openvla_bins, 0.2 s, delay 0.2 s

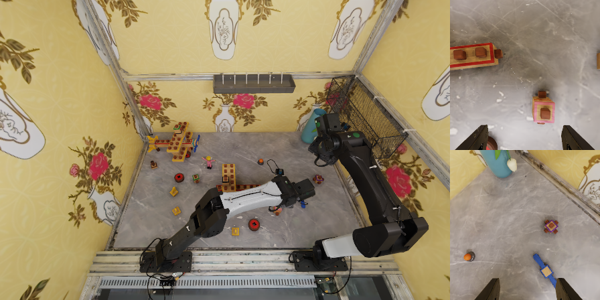R 390 10 746, 33 12 94, 74 59 -33, 47. L 218 207 807, 7 23 97, 99 8 -9, 64. Camera 882, -2 -65 -76

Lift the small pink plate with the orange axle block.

128 128 128 128 128 128 135 133 136 126 131 131 129 184
